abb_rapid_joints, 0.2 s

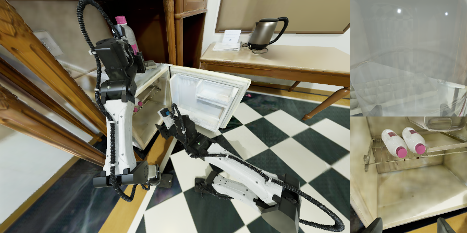R joints 54 58 48 -1 -1 0, 216 133 317, 56 80 -20, 82 -58 0, 55. L joints 11 77 111 -30 -1 1, 364 242 587, 98 21 7, 21 -98 -2, 59. Camera -91 -4 722, 65 12 -75, 12 -99 -6
T_ROB_R: MoveAbsJ [53.6,58.3,48.3,-1.5,-1.0,0.0], vmax, fine, tool0;
T_ROB_R: g_MoveTo 54.8;
T_ROB_L: MoveAbsJ [10.7,76.9,111.1,-29.9,-1.1,1.5], vmax, fine, tool0;
T_ROB_L: g_MoveTo 58.6;

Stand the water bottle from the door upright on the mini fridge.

T_ROB_R: MoveAbsJ [50.8,66.4,53.3,5.0,-11.8,-1.8], vmax, fine, tool0;
T_ROB_R: g_MoveTo 54.9;
T_ROB_L: MoveAbsJ [12.1,79.2,107.4,-21.5,-1.9,-0.2], vmax, fine, tool0;
T_ROB_L: g_MoveTo 17.3;
